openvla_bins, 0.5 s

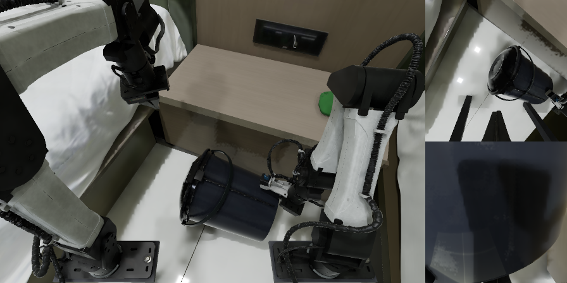R 237 206 752, -15 49 86, 49 -71 50, 0. L -142 -94 565, 9 43 90, 97 -23 1, 0. Camera 914, -1 -60 -80

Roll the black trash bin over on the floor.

147 147 104 120 144 140 0 164 146 170 125 111 109 0
